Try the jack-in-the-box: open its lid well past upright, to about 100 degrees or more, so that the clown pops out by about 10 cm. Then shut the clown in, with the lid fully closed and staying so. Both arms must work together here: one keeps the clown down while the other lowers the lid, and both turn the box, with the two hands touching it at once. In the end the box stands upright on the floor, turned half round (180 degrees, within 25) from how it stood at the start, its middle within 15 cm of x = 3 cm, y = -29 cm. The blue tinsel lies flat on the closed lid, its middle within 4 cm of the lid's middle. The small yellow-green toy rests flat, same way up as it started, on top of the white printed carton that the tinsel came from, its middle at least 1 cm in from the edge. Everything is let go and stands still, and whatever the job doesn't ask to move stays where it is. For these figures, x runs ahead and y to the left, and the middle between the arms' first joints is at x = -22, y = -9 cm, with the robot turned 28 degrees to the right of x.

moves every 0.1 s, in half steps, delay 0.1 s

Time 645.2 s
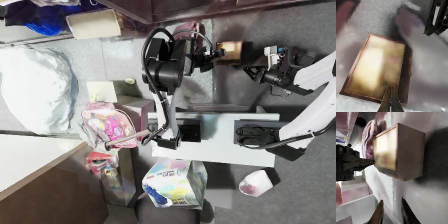C613 R528710241421556523558581501023 L500716253574566512527487405000

R500500500500500500493
R500500500500500500493
R500500500500500500494
R500500500500500500495
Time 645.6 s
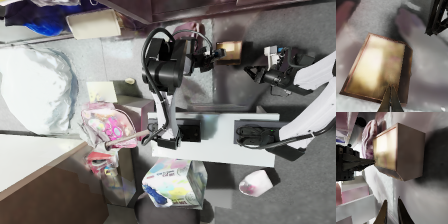C613 R528710241421556523558581501012 L500716253574566512527487405000

R500500500500500500495
R500500500500500500495
hold
hold
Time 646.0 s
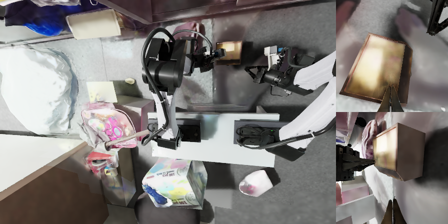C613 R528710241421556523558581501000 L500716253574566512527487405000

hold
R496504498 L502490506502500500500
R492506493498500498500 L501482514
R485514485496498498500 L498464536506502502500
R480522475492500495500 L494448560510504505500
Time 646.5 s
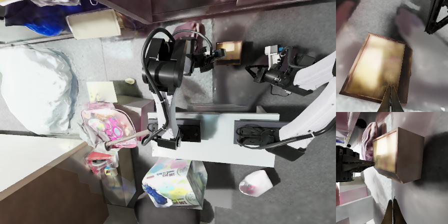C613 R529710242422557525559580503000 L500716252574566511527485405000

R474532470490500495500 L487446603525514516500
R473538460484500495500 L482446653540522525500
R473542458482502495500 L473456669546532535500
R476540464484502493500 L466466658545538541500
